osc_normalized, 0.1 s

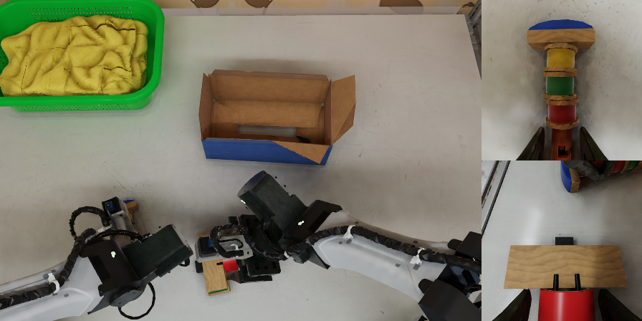R 167 -3 33, -11 60 -79, 98 18 0, 67. L 180 173 20, 41 17 -90, 37 -93 0, 36. Camera 14 -27 834, 40 1 -92, 0 -100 -1

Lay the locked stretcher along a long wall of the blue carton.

[-0.002, 0.001, 0.000, 0.000, 0.000, 0.000, -0.43, 0.001, 0.002, 0.001, 0.000, 0.000, 0.000, 0.23]
